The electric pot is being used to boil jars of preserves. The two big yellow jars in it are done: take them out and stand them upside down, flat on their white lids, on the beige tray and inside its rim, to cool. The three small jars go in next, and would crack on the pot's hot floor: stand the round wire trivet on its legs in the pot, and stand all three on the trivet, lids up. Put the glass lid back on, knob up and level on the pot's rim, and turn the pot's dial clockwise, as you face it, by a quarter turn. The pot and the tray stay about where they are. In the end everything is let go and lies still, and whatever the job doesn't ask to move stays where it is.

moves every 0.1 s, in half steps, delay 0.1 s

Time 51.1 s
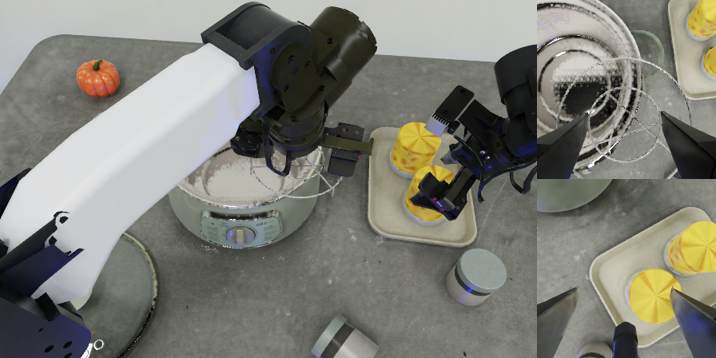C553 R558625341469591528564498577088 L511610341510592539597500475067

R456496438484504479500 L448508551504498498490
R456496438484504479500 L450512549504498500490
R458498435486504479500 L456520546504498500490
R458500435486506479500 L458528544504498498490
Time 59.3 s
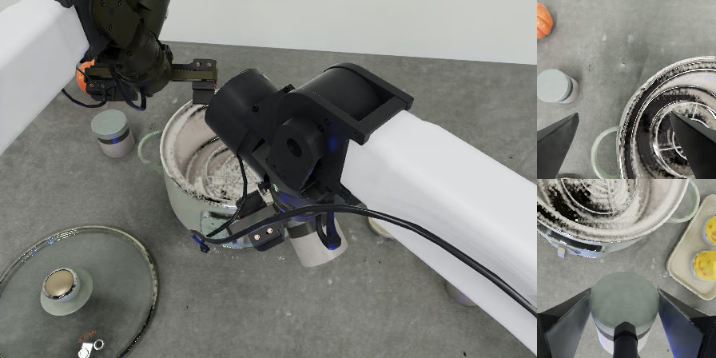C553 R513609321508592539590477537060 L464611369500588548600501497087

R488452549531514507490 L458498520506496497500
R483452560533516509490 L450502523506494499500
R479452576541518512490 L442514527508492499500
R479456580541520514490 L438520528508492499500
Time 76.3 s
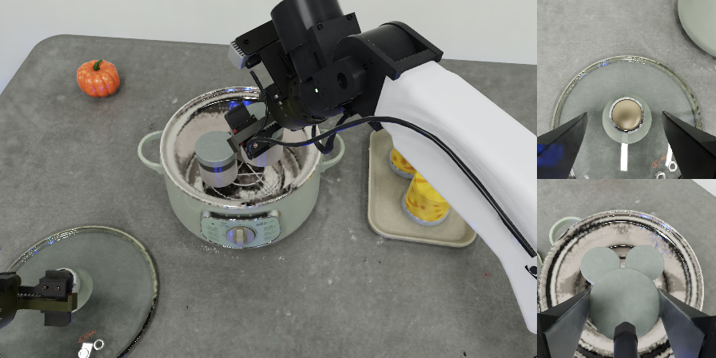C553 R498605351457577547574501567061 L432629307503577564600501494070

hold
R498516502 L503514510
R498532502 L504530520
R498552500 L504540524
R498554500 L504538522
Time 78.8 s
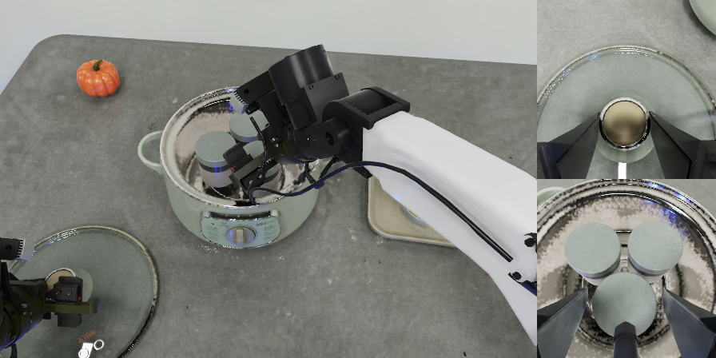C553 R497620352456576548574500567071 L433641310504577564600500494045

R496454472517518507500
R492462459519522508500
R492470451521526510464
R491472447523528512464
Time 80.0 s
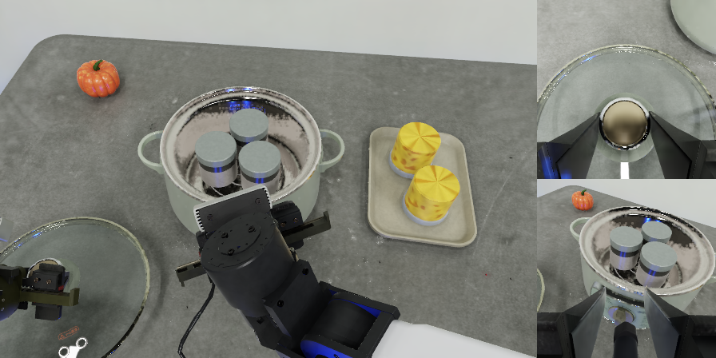C553 R493612321474546585594493532036 L433628308508580560599499488045

R502518478517520509500 L501414512508508499490
R504530474517522509500 L503402516510508499490
R502534478517522509500 L514402527512510501490
R502532482517522511500 L523410532510510501490
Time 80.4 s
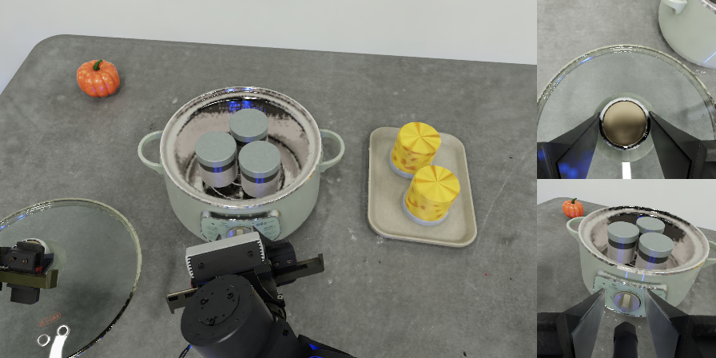C553 R492617316482537591597494522036 L434615309511580559599499484045

R505532484517522511500 L527416532510508499490
R505534486517522511500 L538430541510508499490
R505538488519522510500 L549444552510506499490
R507536487517520509500 L549454554510504499490
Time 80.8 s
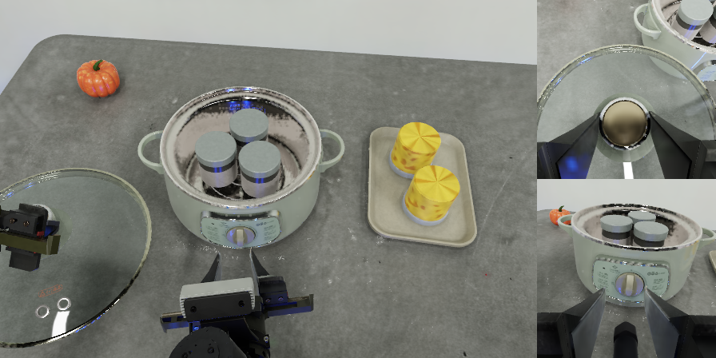C553 R492625313491527596599497510036 L440605314515580558597499476045

R507516493511512507500 L549462556512504499490
R506498497507508505500 L552466562512504499490
R506496499502504502500 L552468562514504499490
R506500499 L554466564516504497490
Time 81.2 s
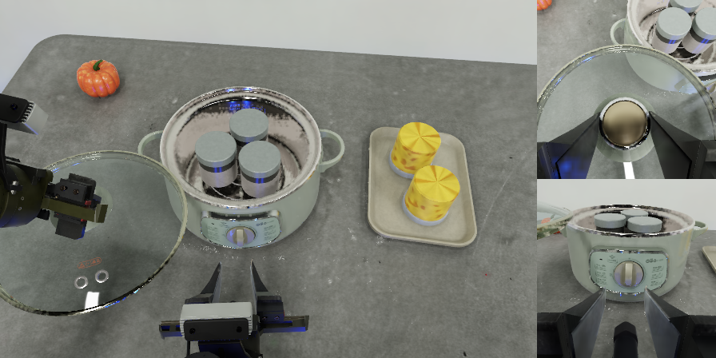C553 R492628312496521598600500504036 L450604321518582555595499470045

R506502499 L556464565516504497490
R506502497 L554466565516502497490
R504500500 L556466563514502497490
R504500500 L558466565514504497490
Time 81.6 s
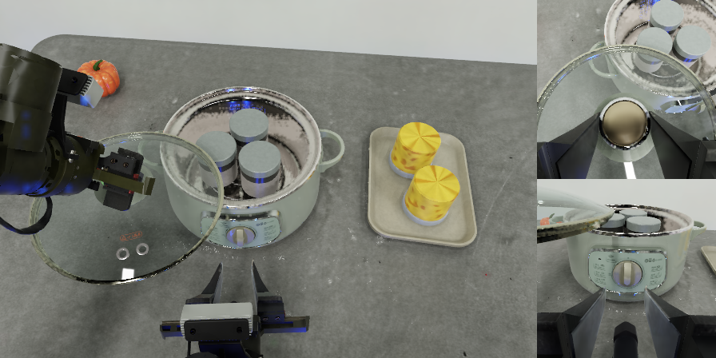C553 R492628312497521598600500504036 L461604330521581554594499465045

L556468563514504497490
L556468563514504495490
L558468565514504495490
L556468561516504497490
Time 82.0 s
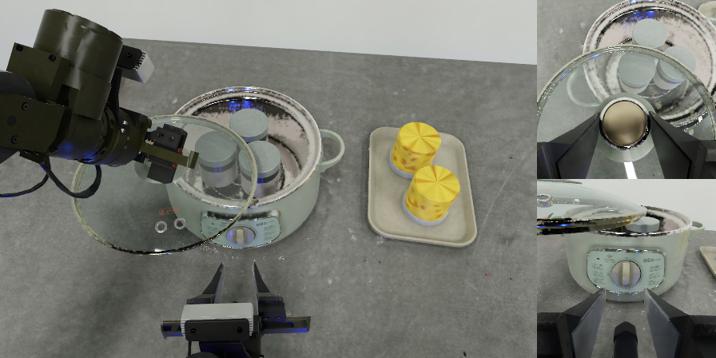C553 R493628312497521598600499503036 L471604339524582553592499460045

L558470561514504497490
L558472561514504497490
L553474558514504495490
L534474541512500495490
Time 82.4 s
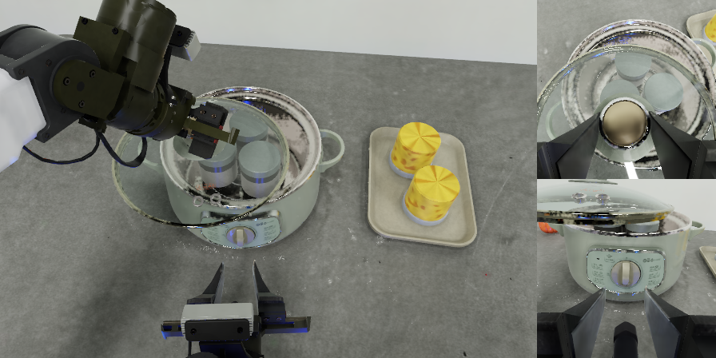C553 R493628312497521598600499503036 L482604348527581552590499456045

L529472538512500495490
L529474536512500497490
L531476535512502497490
L525478532512500495490
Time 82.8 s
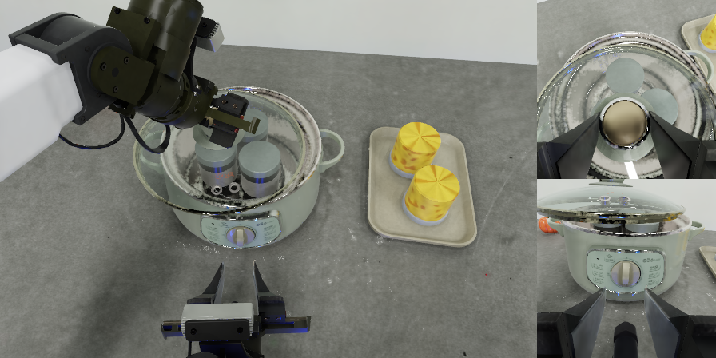C553 R493628312497521598600499503036 L487605352528581552589499454045

L519474528512500495490
L519472528512500495490
L520470526512500495490
L520472524512500495490
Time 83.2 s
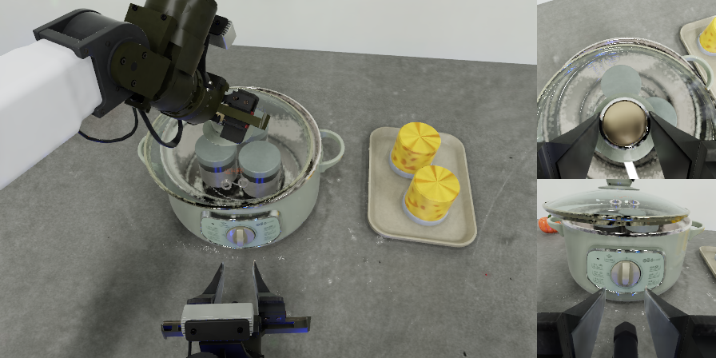C553 R493628312497521598600499503036 L490606355528581552588499453045

L520474522512500497490
L516474523512500497490
L512472519512500495490
L506472518510498495490
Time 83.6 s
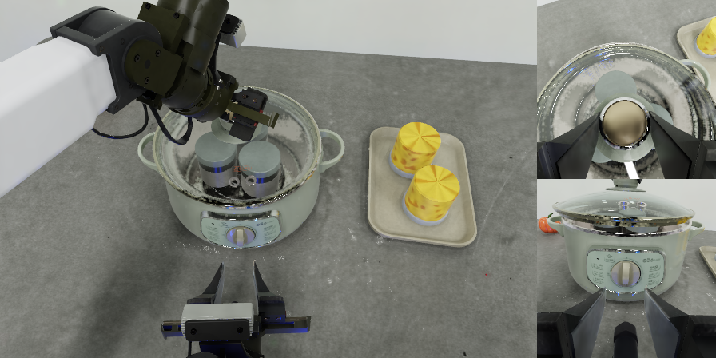C553 R493628312497521598600499503036 L492606356529581551588499452045

L506470518512498495490
L506470518512498495490
L506470518512498495490
L506470518512498495490
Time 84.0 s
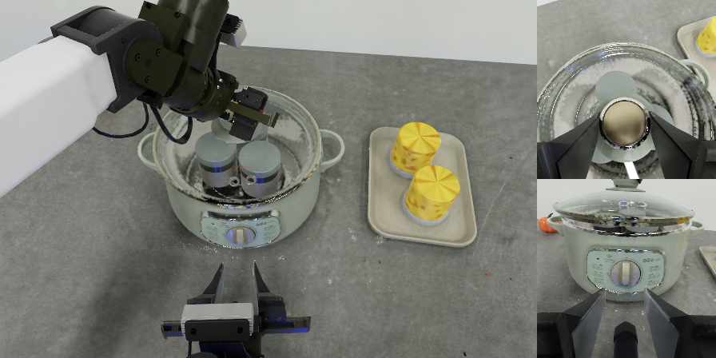C553 R493628312497521598600499503036 L492606356529581551588499452045

L505474516510498495490
L503482510506498497490
L500492504
hold
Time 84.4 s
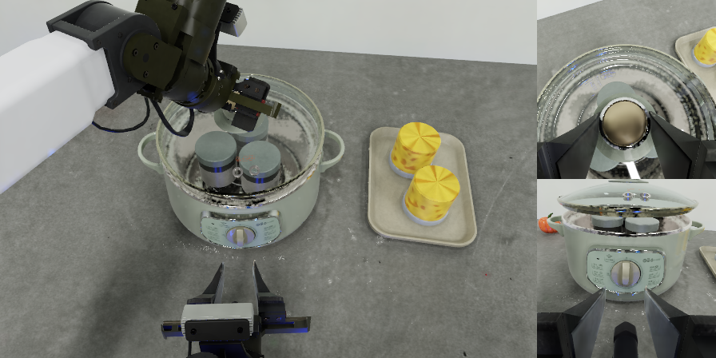C553 R493628312497521598600499503036 L493603358531578555588499452045

hold
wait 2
R499504514 L500508500
R500506528 L498516500
R497506536 L498522500
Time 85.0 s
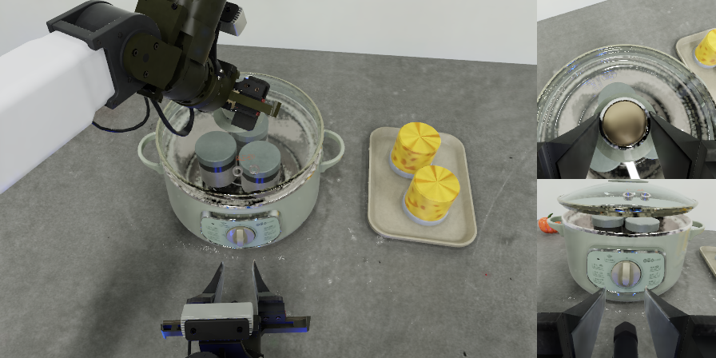C553 R493628313497521598600499503036 L493603358530578555588500452045

R497506532 L498520498498500502490
R494504527 L500512500
R493504515 L500506502
R495502512 L500510500
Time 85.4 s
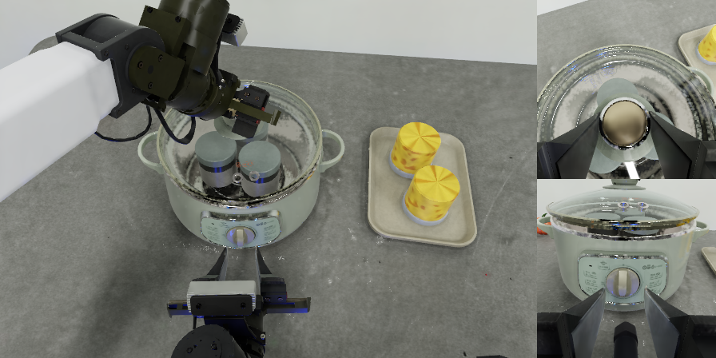C553 R493629318498521598600500502036 L493606358530578555588500452045

R495502514 L500514498
R496504518 L500516498
R495504514 L500510500
R495504512 L500508500
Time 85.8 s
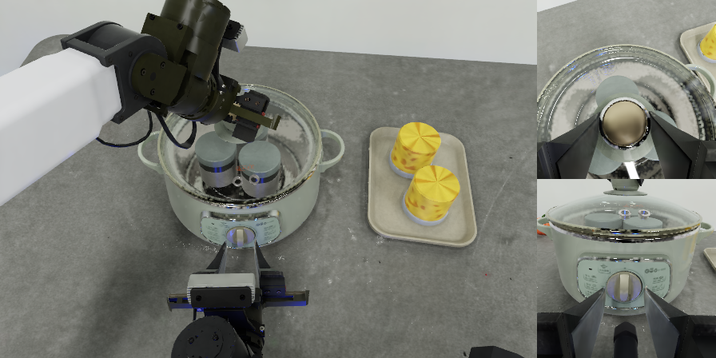C553 R493630321498521598600500502036 L493608358530579554588500452045

R495502514 L500510500
R495502510 L500508498
R496502504 L500506498
R496502502502498502472 L500506498498502500522
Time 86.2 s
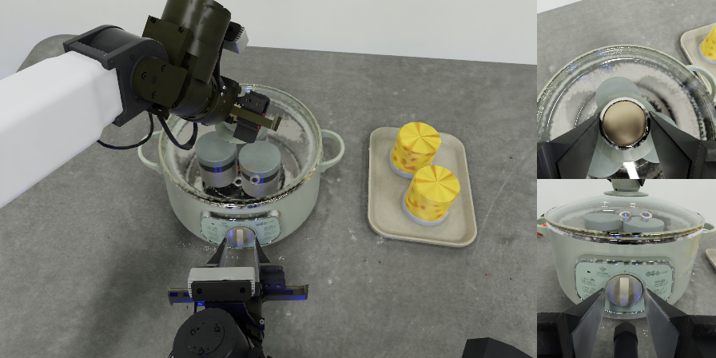C553 R493630322498521598600500502036 L493609359530578555588500453045

R496502502502498502471 L500506498498502500522
R496502502500498500485 L498508496498500500518
R500504502500498498494 L493524489490500505500
R500504502500498498494 L495530486489500507500
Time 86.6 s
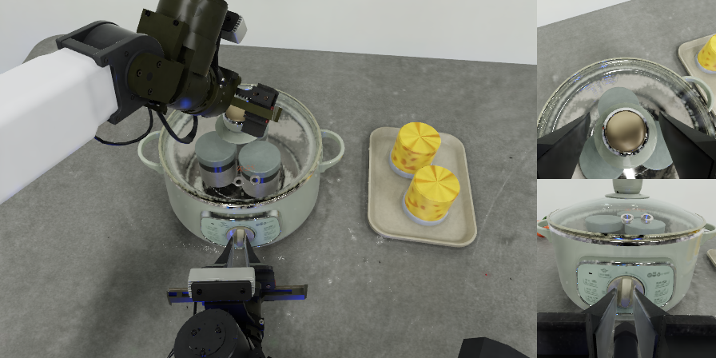C553 R492630322497520598600501503014 L494606360531575558588500453065

R498504502500498500494 L495522490492500505500
L497512494
L500506498
hold
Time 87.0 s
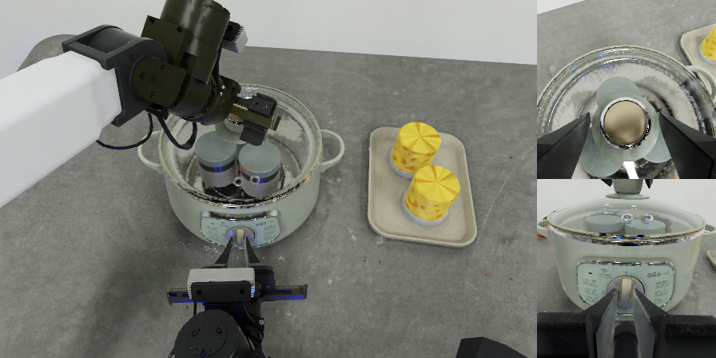C553 R492630322497520598600500503014 L493609359530578555588500453065

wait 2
R500502502497502514490
R500502500498504528490
R500504500497510556490
R498504502495514581490
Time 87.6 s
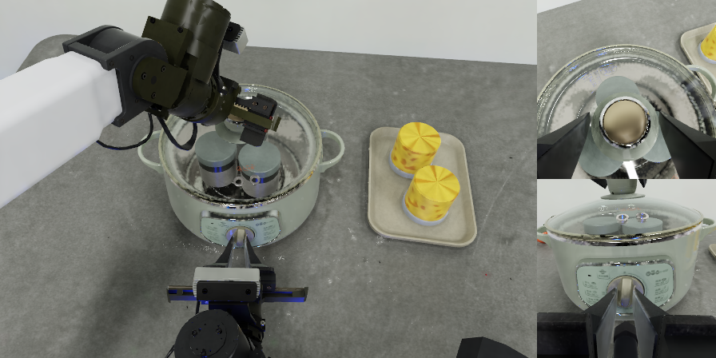C553 R492630322497520598599512501014 L493609358530578555588500453065

R498504502495518597490
R498504500495520605490
R500504500495520607490
R500502500495520607490
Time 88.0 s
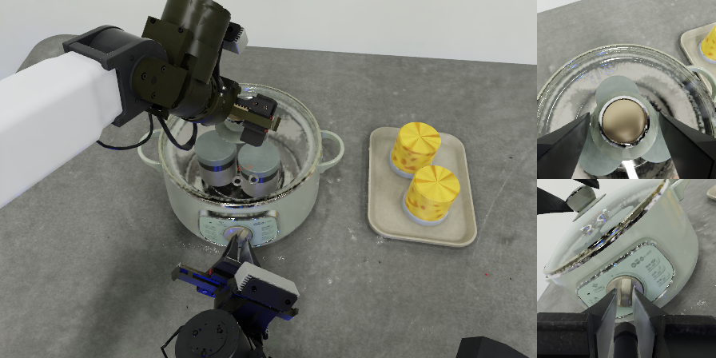C553 R493630322497520598575565489013 L493609358530578555588500453065

R498500500497518599490
R498500500496516591490
R498498502497514577490
R498498502498512564490
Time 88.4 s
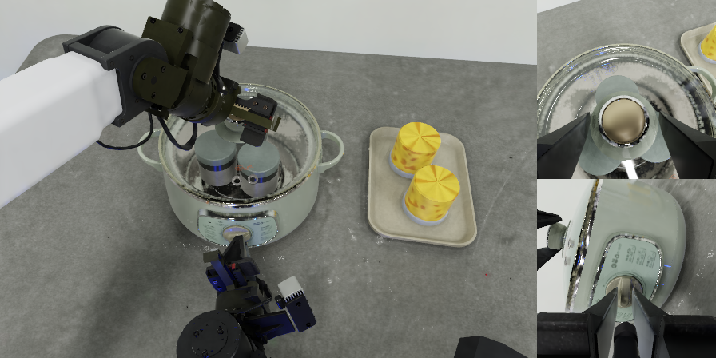C553 R493630322497521598524595481013 L493609358530578555588500453065

R496498502499506538490
R496496502500502518490
R498496502501500508504
R496496502
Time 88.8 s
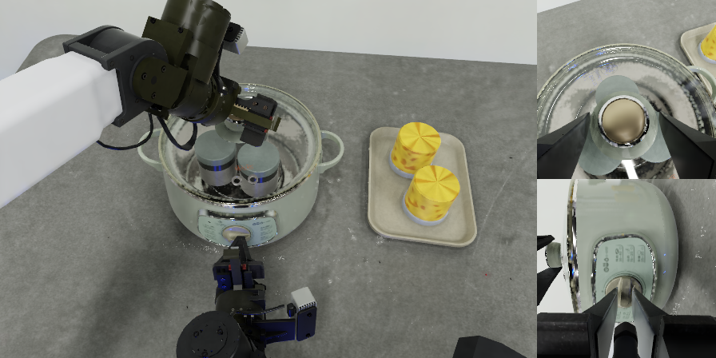C553 R493631322497521598503598479013 L493609358530578555588500453065

R496494502500498502490
R498496502
R496496502500498502504
R496496500
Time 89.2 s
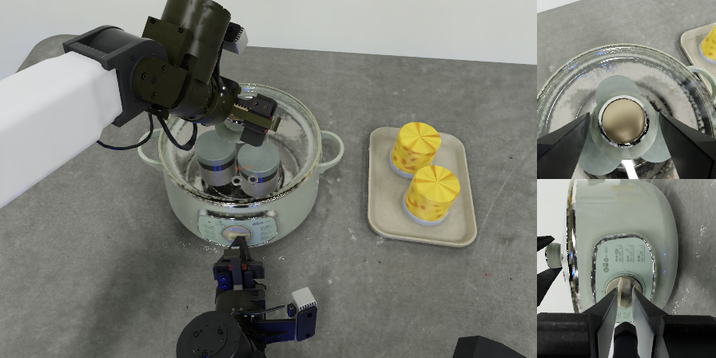C553 R493631322497521598502598479013 L493609358530578555588500453065

R496496500500498502490
R498496502
R498496502500498502504
hold
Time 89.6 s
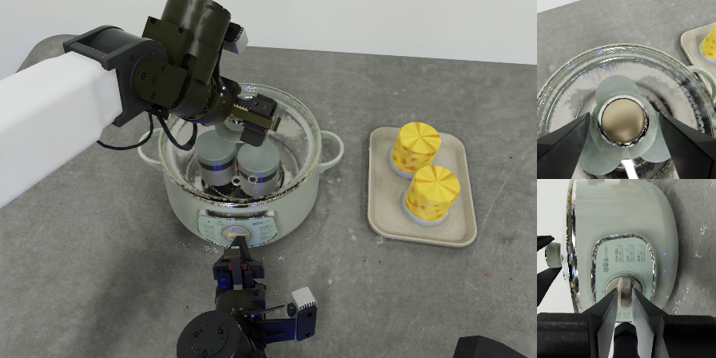C553 R493631322496521598502598479013 L493609358530578555588500453065

R501498492502500500519 L500482500
R505498484502502500519 L500464500
R509498469500504498512 L497452494
R510500459500504496500 L495452488
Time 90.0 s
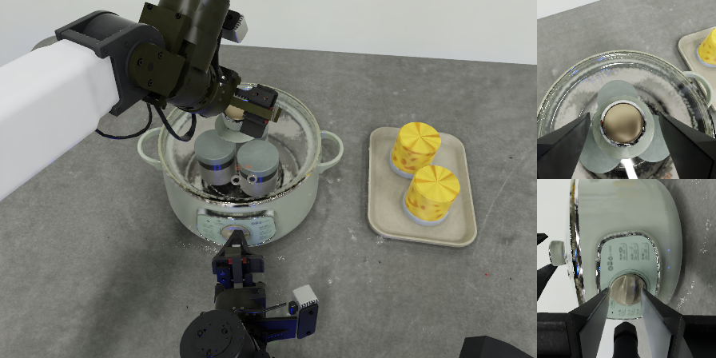C553 R493629322494520598500598480030 L493604359530578556588500453065

R510492453499506494500 L485466471
R514484453499506494500 L476476458
R516474450499506494500 L469486447
R516470450499506494500 L469490443
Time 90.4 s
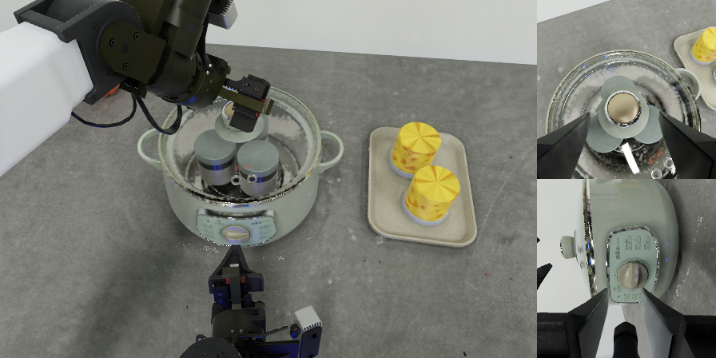C553 R492626314493520598499598479030 L490598353530578555588500452065

R514462449499508494500 L469492443
R516458448499508492500 L471492446
R515476465499508492500 L483494469
R515496483499506492500 L483494471
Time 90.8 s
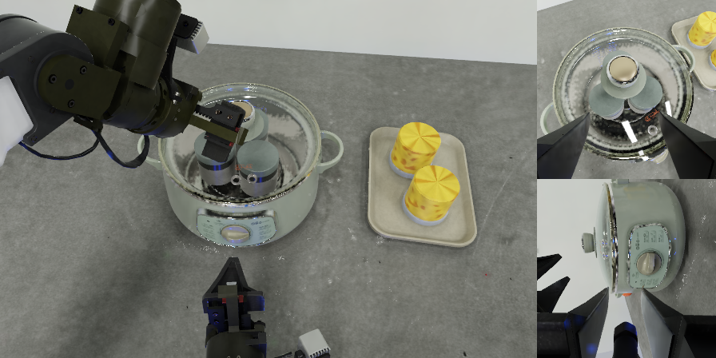C553 R493617305493521598499598479030 L484597342529579554588500452065

R513508493501506492500 L481498468
R512506495501506494500 L481494466
R512506495501506494500 L488494481
R512506495501506494500 L490496483
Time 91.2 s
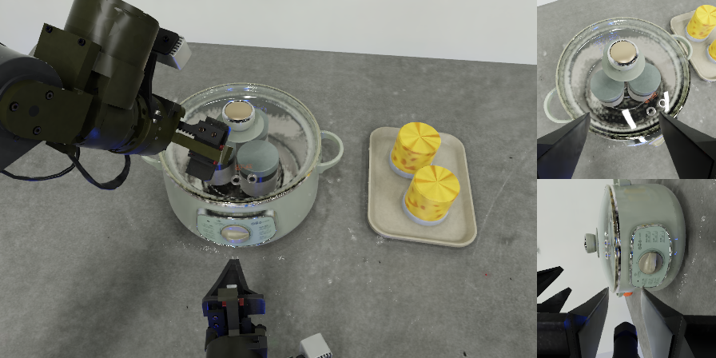C553 R493616305494521598499598479030 L481597336530578555588500452065

R508506495501504494500 L490496483
R504504496 L490494483
R504502498 L491496485
L491498485
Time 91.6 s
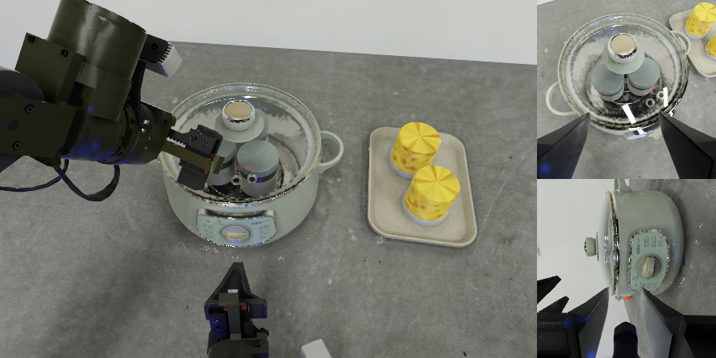C553 R494617304496520598501598480030 L479596333530578555588500452065

L493498485
L493498485
L493498489
L493498493
